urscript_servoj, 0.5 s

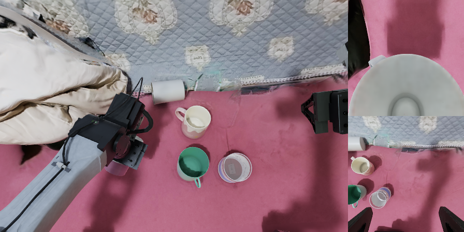R joints -13 79 107 -88 -6 -16, 277 -296 362, 50 -1 -86, 6 -100 5, 91. L joints -26 91 65 -57 -8 1, 280 142 130, 17 8 -98, -43 -89 -15, 74. Camera 109 12 744, 40 -3 -92, -6 -100 0
servoj([-0.2237, 1.3841, 1.8636, -1.5315, -0.1027, -0.2763]) # right
rq_move(4) # right
servoj([-0.4476, 1.5826, 1.1339, -1.0015, -0.1425, 0.0173]) # left
rq_move(50) # left

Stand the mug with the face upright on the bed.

rq_move(1) # right
servoj([-0.3780, 1.3633, 0.8583, -0.6874, 0.1518, 0.2605]) # left
rq_move(66) # left
